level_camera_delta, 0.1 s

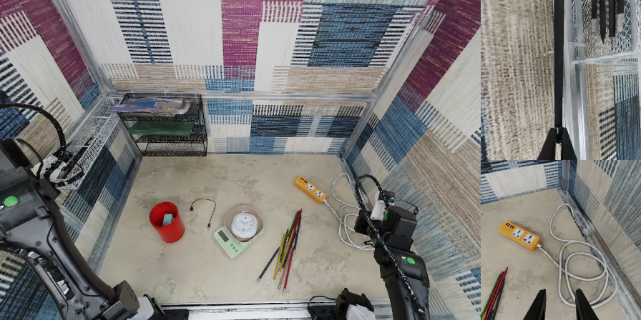R 442 636 339, 26 55 79, 95 0 -32, 28. L -508 429 278, -75 54 37, 56 83 -8, 5. Camera 872, 2 74 67, 100 -2 0

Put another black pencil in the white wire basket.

R500500500500500500501 L501501500486495504495
